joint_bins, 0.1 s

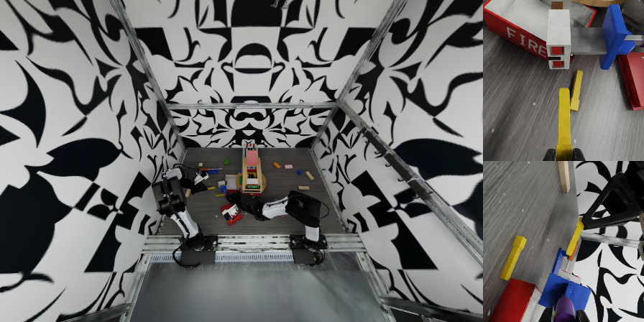R joints 67 113 50 43 8 -90, 232 156 107, 51 80 -33, 13 30 94, 14. L joints 23 107 70 -67 44 91, 301 304 93, 9 -72 -69, -90 -36 26, 11. Camera -116 79 904, 62 -1 -78, -1 -100 1

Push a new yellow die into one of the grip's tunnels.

128 128 128 128 128 128 0 126 128 127 133 130 124 0
